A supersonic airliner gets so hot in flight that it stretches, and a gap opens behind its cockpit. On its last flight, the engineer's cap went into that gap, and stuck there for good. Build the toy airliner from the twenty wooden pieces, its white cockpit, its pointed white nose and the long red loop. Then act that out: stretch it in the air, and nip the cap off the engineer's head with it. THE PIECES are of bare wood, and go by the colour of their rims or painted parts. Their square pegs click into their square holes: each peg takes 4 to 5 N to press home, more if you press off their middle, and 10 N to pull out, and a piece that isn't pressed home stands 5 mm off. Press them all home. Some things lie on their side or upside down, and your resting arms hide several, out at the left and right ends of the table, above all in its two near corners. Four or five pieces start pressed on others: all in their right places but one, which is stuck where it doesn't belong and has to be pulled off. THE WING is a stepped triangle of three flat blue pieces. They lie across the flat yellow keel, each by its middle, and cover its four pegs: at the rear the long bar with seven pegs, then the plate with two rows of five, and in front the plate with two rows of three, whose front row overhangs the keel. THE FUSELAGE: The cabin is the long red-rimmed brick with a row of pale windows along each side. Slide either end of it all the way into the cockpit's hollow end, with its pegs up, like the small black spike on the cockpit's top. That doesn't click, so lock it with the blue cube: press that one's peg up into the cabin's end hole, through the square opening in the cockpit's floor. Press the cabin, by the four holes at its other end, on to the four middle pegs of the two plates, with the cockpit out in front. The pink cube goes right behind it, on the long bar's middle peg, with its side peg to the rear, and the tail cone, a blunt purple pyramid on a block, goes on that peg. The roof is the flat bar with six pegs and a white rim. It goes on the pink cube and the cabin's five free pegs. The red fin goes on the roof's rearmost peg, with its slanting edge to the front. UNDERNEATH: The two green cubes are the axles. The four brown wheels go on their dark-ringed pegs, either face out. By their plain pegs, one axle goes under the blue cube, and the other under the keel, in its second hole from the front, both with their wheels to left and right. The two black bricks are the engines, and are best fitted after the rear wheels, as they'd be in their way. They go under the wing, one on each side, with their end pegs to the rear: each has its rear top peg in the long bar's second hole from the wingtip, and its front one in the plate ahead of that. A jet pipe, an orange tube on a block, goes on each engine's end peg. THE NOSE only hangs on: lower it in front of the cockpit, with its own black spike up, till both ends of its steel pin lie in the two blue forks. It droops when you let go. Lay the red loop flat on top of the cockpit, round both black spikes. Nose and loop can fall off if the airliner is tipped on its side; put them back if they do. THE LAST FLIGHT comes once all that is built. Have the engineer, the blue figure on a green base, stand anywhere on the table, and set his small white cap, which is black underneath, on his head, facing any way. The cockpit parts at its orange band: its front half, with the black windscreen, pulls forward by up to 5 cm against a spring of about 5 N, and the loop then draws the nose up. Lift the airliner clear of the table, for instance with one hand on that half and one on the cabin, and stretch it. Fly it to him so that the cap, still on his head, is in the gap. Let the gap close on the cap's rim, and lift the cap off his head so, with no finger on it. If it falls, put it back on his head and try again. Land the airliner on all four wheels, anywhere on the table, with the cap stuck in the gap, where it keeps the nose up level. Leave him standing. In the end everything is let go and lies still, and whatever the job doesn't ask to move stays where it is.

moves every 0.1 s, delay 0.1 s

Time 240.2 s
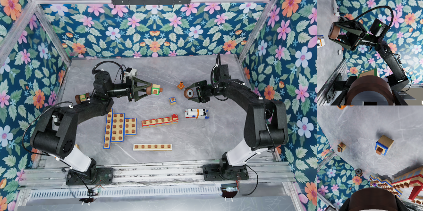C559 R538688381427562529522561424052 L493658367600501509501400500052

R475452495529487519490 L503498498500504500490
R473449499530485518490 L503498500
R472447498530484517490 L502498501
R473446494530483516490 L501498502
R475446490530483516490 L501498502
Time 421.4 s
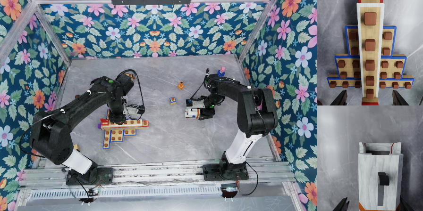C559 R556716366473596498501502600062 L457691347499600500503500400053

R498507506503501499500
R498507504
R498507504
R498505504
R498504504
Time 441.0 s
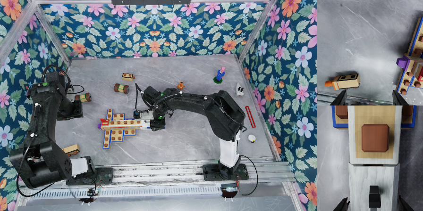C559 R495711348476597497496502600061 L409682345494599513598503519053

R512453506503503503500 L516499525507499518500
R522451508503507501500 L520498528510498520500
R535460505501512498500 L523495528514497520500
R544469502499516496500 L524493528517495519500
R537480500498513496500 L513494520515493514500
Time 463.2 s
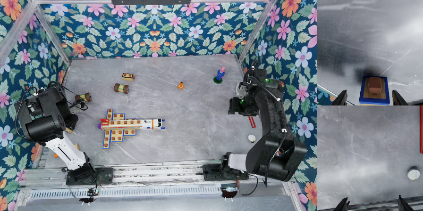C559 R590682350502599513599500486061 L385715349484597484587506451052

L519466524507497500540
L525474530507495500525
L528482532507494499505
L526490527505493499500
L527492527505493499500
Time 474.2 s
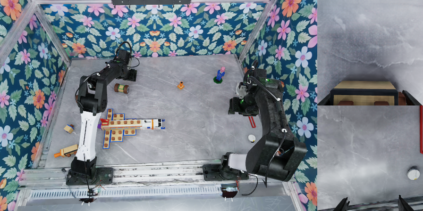C559 R590682350502599513599500486061 L456719434508587548599500483075

L500499500501500500460
hold
hold
hold
hold
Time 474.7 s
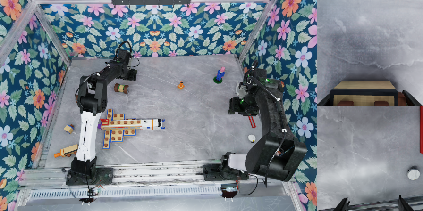C559 R590682350502599513599500486061 L456718434508587549599500483075

L499501498
L499501497
L500500498
L500500498
L500489499500500500490
L500477501502500499490
L500468500
L501459500
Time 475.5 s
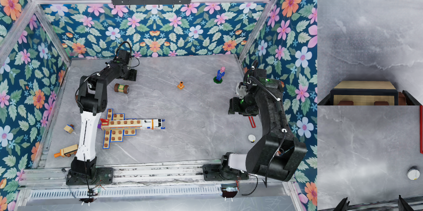C559 R590682350502599513599500486061 L456719434508587549599500484075

L508450495502502499490
L516441491503504499490
L526447479503507499490
L532454473504510498490
L527465474503509498490
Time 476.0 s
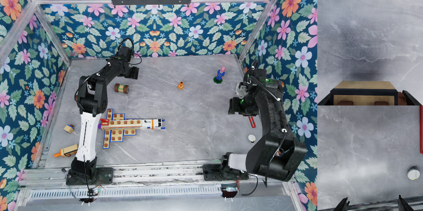C559 R590682350502599513599500486061 L461710431510587548598500480075

L524477472502509499490
L522483472503508499490
L524486467503509498490
L525481466504509497490
L527476468506510497490
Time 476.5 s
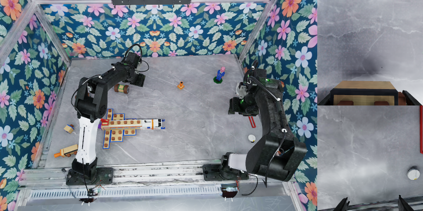C559 R590682350502599513599500486061 L471711417513589543595501470075

L526476468507510496490
L522480467507509496490
L520484466506509496490
L517486470505509496490
L515491474505508496490
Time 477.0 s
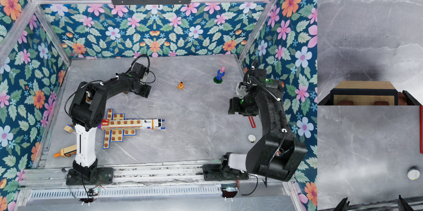C559 R590682350502599513599500486061 L480712400518589542591501459075

L513494479506507496490
L511494484505506496490
L507495493504503497490
L504494501504501497490
L501496504504500497490
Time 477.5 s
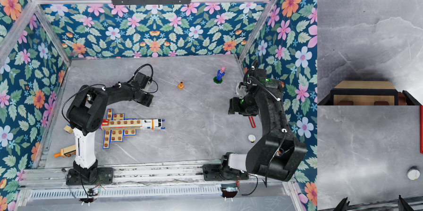C559 R590682350502599513599500486061 L483716392521589541588501453075

L499499502
L498501500501500499490
L499500501
L500501501
L499505500
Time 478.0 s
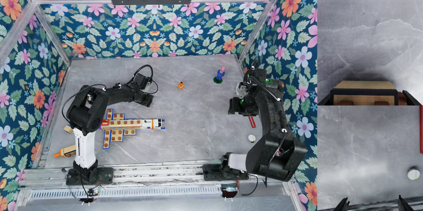C559 R590682350502599513599500486061 L483717392522587543588500453075

L498507500
L498508499
L498509499
L498506499
L498505499
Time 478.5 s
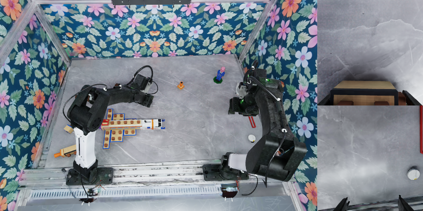C559 R590682350502599513599500486061 L483718392523587544588500453075

L497504498
L497504498
L497504498
L497504498
L498504497
L497504497
L497504498
L497504498
L497504497
L497504497
L497504498
L497504498
L497504498
L497504497
L497504497
L497504497
L497504497
L497504497
L498504497
L499502498499500500522
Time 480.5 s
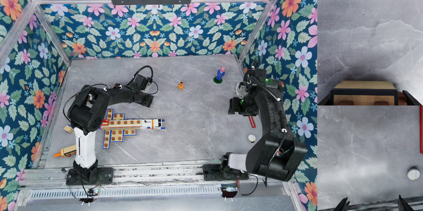C559 R590682350502599513599500486061 L484719393523587544588500453075

L500500500500500500522
L500500500500500500519
hold
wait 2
R496499510501496500492 L499491498
R492499521503493501492 L498483496501500499500
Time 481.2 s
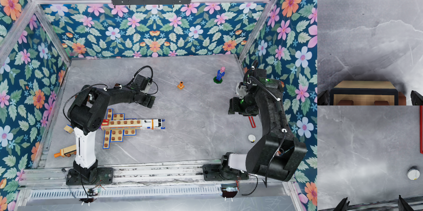C559 R590682350502599513599500486060 L484719393523587544588500453096

R487501533504489501495 L496477493501501500500
R482504542504485500500 L494470490
R483504536504487500500 L495469492502502500500
R480505536504487501500 L496467495503504500500
R477506536504486501500 L496468497502506501500
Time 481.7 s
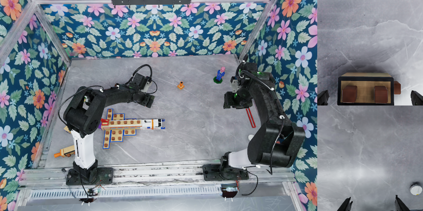C559 R586684360500599514600500497054 L482714391523586545588501453096

R472508541504484501500 L496468497501507502500
R478507532504487501500 L499470499501506501500
R477507530504488501500 L500476501500508502460
R474507531504487501500 L499484501499511504460
R468510536504485501500 L498491500497513506477
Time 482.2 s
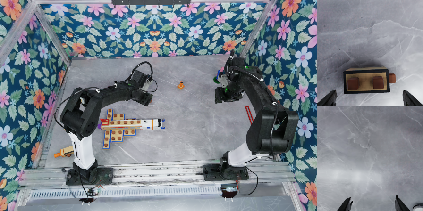C559 R577687371498599516599500513054 L482709390523588542584504447067

R474509529504488501500 L498495500497511505500
R475508529504488502500 L498496500496512506500
R473507532504487502500 L497498499496514506500
R467508538504485502500 L498495500496516507500
R473508528503487502500 L498495499497512505500
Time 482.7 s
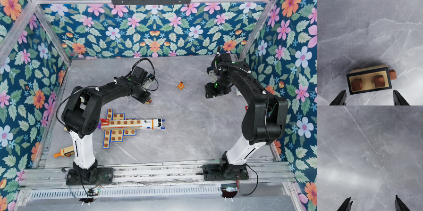C559 R568691382495598518596500527054 L482707391522590538576508435054

R475507528502487502500 L498494499496513505500
R475506531503486501500 L498495498496514505500
R469507538503484501500 L498494499496516506500
R474509526501487501500 L498495498496513504500
R473511523500486502500 L498494497496514504500
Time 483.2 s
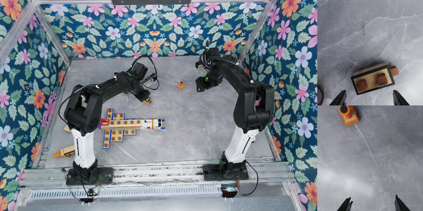C559 R558693394491598520591500541054 L481706392521592533564512424054

R473513524499485502500 L497494497495516505500
R469514528499483501500 L497493498495517505500
R466520526499482501500 L497493497495518505500
R465523522498482501500 L496493494494519505500
R467523521499483501500 L496493493494519504500
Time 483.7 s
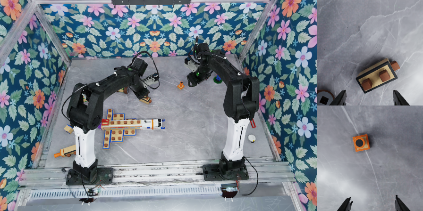C559 R549698406487597520583499556054 L481703393521594527549514414054

R468524523501484502500 L496494494494522504500
R469524522502486502500 L496494495493523504500
R475519517502489502500 L497496494494519503500
R485518510501493501500 L498498494493520503500
R493517503499496500500 L498499493492523503500
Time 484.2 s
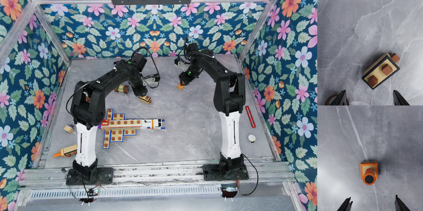C559 R539705414484597519574499567054 L480701395521596519527513405054

R496515501 L499500496492526502500
R495516501 L497502496492528502500
R495515500 L496503492491529502500
R495514500 L496502491491529501500
R495513500 L496501489491529500500
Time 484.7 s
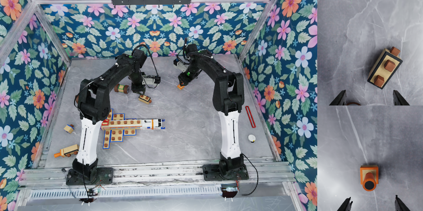C559 R539707415484597520573498568054 L480702398521597509497510401054

R496513499 L495501487490529499500
R496513499 L495503486490528498500
R496512499 L496504485490527497500
R496512498 L497507482490523498500
R496512498 L499507482491518498500
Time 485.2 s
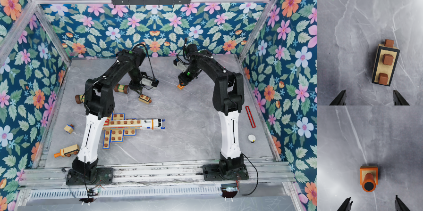C559 R539707415484597520573498568054 L479704399521598498466506406054

R496512498 L500504482493513498500
R496512498 L501503485494508498500
R496512498 L502504486494505498500
R496512498 L502505486494503498500
R496509498 L503505487494502498500
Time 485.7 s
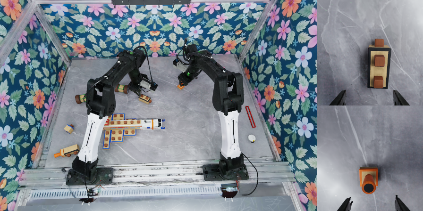C559 R539708415484597519573498568054 L479707397520598493454503411054

R497505498 L503504488494502497500
R497502498 L503501490495502497500
R497501498 L503502489495501497500
R497501498 L503501489495501498500
R497501498 L502500489495501498500
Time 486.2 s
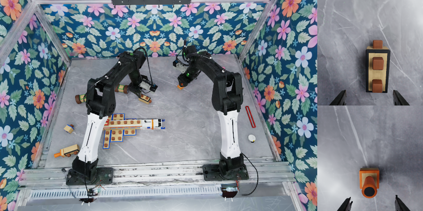C559 R539710415484597519573499569054 L479709397520598492453503412054

R497501498 L502497490495501498500
R497501498 L502497490495501498500
R497501498 L502497490495501498500
R497501498 L502497490495501498500
R497501498 L502497490495501498500
R498501498 L502497491496500498500
L501497493497500498500
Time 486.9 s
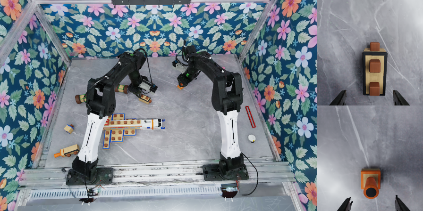C559 R538710415484597519572499569054 L479709396521597490453501412054

L501498496
L500498497
L500499497
L500498497
L500499497
L500499497
L499499497
L499499497
L499499497
L499499497
L499499497
L500499497
L500498497
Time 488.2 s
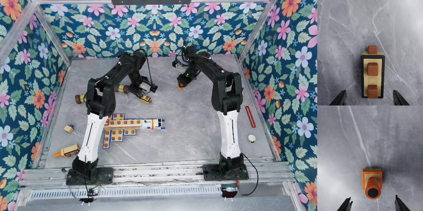C559 R538710414483597518572499569054 L480709395522597489453501412054

L500498498
L499498498
L499498499
R501511501499501499500 L504502497
R502520501499502499500 L508505496500500499500
R502524502499503499500 L508506497
R499524502 L509508499
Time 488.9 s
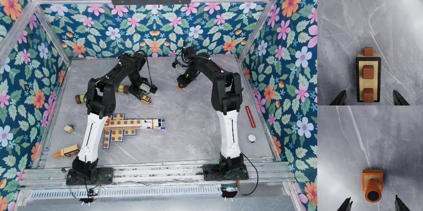C559 R538713414484597517572500569054 L480711393522597487453499412054

R496518505500502499500 L510508502502499498500
R495510506 L508507502
R496504506502501500500 L504506504
R498498508503501500500 L502506504502499500500
R499495509503501501500 L500506504
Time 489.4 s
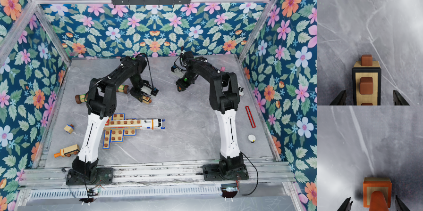C559 R537719414484598515572501570054 L481715392523596486452498412054

R499498508503501501500 L501505505
R499500508 L501508504
R499502507 L501508503
R499503506 L501507503
R500504504 L502506503
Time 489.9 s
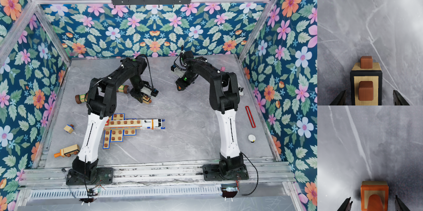C559 R536719415483597517572500570054 L481716392523596486452499412054

R500504503 L502506503
R500503503 L501505503
R500503502 L501504502
R500503502 L501504502
R500502502 L501504502
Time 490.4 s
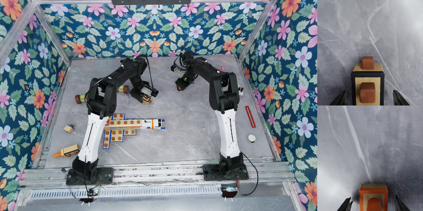C559 R536720416483597518572500570054 L481717393523596487452500412054

R500502502 L501504502
R500502502 L501504502
R500502502 L501503502
R500502502 L501503502
R500501502 L501503502
R500501502 L501503502
R500501502 L501503502
R500501502 L501503502
R500501502 L501503502
R500501502 L501503501
L500503501
R500499502 L500503500
R500498502 L500503500
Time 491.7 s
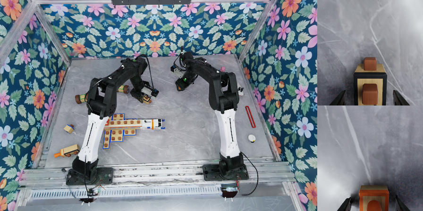C559 R536721416483597517572500570054 L482717393523596488452500412054

R500498502 L499503500
R500498502 L499503500
R500498502 L499503500
R500498501 L499503500
R500498501 L499503500
R500498501 L499503500
R500498501 L499503500
R500498501 L499503500
R500498501 L499503500
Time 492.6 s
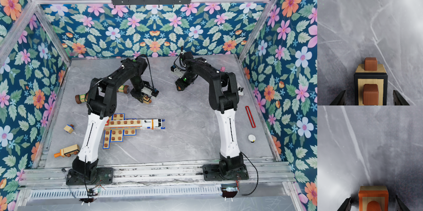C559 R536721416483597518572500569054 L482717393523596488453500412054

R500498501 L499502500
R500498501
hold
hold
R500499501500500500460 L500500499500500500460
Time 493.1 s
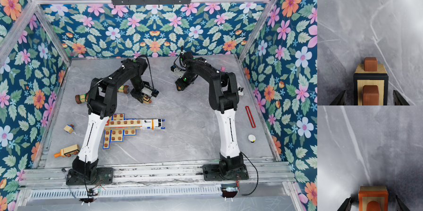C559 R536721416483597518572500569054 L482718393523597488453500412054

R500499500500500500460 L500500500500500500460
R501500499500500500466 L500499500500500500465
R501501499499500499471 L500499500500500500469
R501501498499500499471 L500499500500500500469
R501501498499500499471 L500499500500500500469
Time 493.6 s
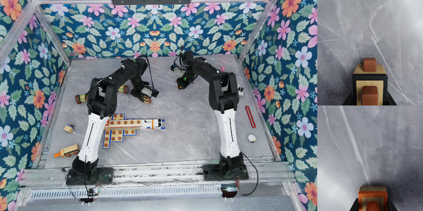C559 R536720417483597519572499569031 L482718393522597488453500412032

R501503497
R501503497
R501503497
R501503497
R502503497
R501503497
R501503497
R501503497
R502503497
R502503497
R502503497
R501503497
R501503497
R501503497
R501502498
R501502498
R501502498
R501502498
R501502498
R501502498
R501502498
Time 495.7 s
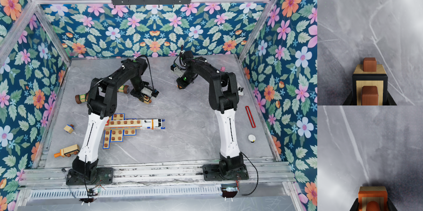C559 R536720416483597518572500569031 L482718393522597488453500412032

R501502499
L501499501
L501499502
L501499502
hold
hold
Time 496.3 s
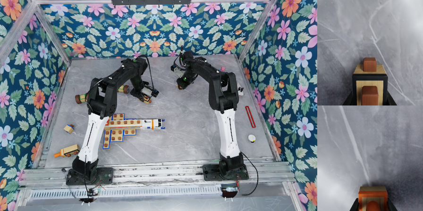C559 R536720416484597518572500569031 L482718393522597488453500412032

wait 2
R499486503502500501490
R498472506505500502490
R498464505505501502490
R498458503504502502490
R495448500505503502490
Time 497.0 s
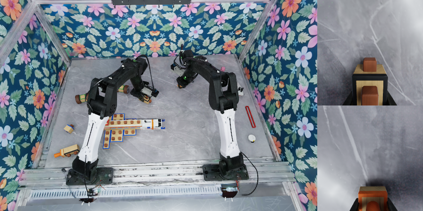C559 R536718417484597518573499569031 L482718393522597488453500412032

R492438497507504501490
R488437492511508503490 L502492502502500499490
R484440489514511505490 L503483505503500498490
R483446485516515508490 L503469506504500498490
R482452486518518510490 L503456505505500497490
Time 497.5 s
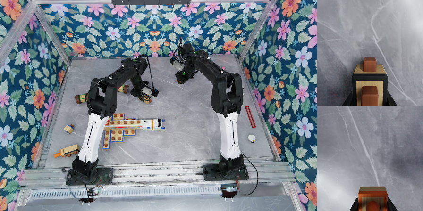C559 R533703413484595526577496563031 L482717394523597489453501412032

R483457487519520513490 L504450501505499496490
R483457488520521515490 L504447496505499495490
R485456488521521518490 L509445496509499491490
R487455487522521519490 L515444499514500488490
R489456485522520521490 L517445499519501484490
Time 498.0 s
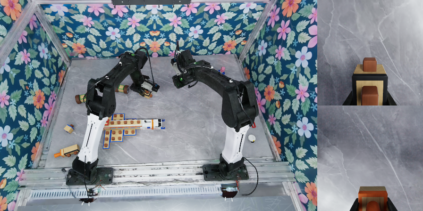C559 R527694402480589542589499545031 L483705395525597494453507412032

R490457484521519522490 L518450501522501482490
R492460483521519524490 L517454501525501480490
R494462482520518525490 L517453503527501479490
R495463482519517526490 L517452502528501478490
R495463483519517527490 L517449501530502477490
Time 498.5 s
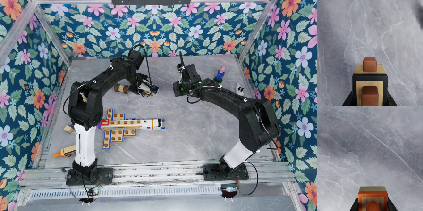C559 R525687389473576559596513526031 L485695390539591512455530416032

R492461485518516528490 L515449497530503477490
R489461486517515529490 L513449493530503477490
R486459488516514529490 L513449494530504476490
R486458489515514530490 L514450495531504476490
R487457488514513531490 L516450500531505476490
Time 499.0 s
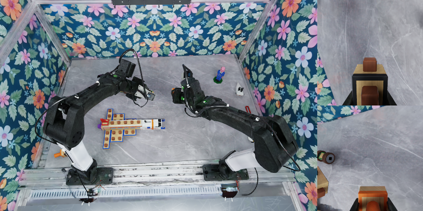C559 R521681379465560572592537514031 L487686383555576533461559429032

R489458488513513532490 L518449503531505477490
R491459487511512532490 L519446505531505477490
R492459486510511533490 L519443503531505477490
R495460485509510533490 L516440499532506477490
R497461483508509533490 L514438496532506477490
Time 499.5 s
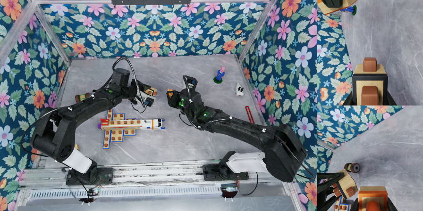C559 R515673372457543579577563508031 L491679381570554547472581449032

R499462482507508534490 L510436491533506477490
R500463482507508534490 L508434486533506477490
R502465482506507534490 L505434480533507478490
R503465482505507534490 L503433477533507478490
R506466482504506534490 L501445480528505482490
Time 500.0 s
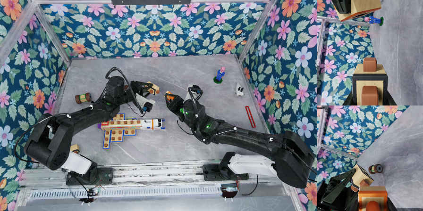C559 R512666364451527583553584505031 L494669377580526553486596475032

R507466481503505535490 L499458484523503486490
R509468481502505534490 L500465486518502489490
R509470481501504534490 L501468486515501490490
R505479488500503529490 L502470487513501492490
R502489494499503524490 L500472490511500493490
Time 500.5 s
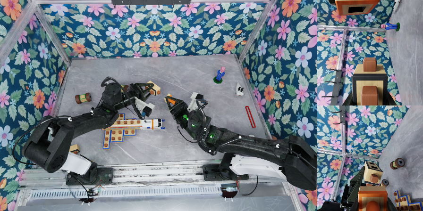C559 R512660356447511584523597501031 L495664373584510553494599490032

R502492498499503518490 L497473493510499493490
R500490501501502514490 L496474495509498494490
R500485502502502512490 L495476495509498494490
R500484503503501511490 L495476495508498494490
R500483504504501509490 L495477495508498494490
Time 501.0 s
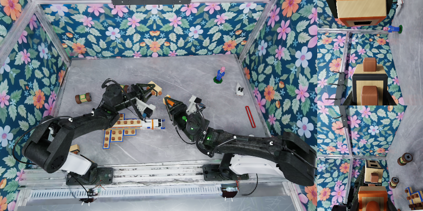C559 R510661355447508584510599496031 L496663372585508552495600493032

R499481505504501508490 L495477495508498494490
R499481506505501508490 L495477495508498495490
R499479505505501508490 L495477496508498495490
R500479504505501508490 L494477496508498495490
R501478504505501508490 L495478496507498495490
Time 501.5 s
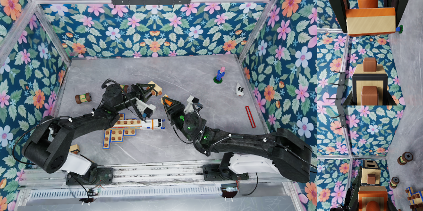C559 R508662357447508584508600495031 L497663372585508552495600493032

R502479503505501507490 L495478496507498495490
R503480503505501507490 L495478496508498495490
R504480502505501507490 L495478496507498495490
R504481502504501507490 L495478496507498495490
R504481502504500506490 L495478496508498495490
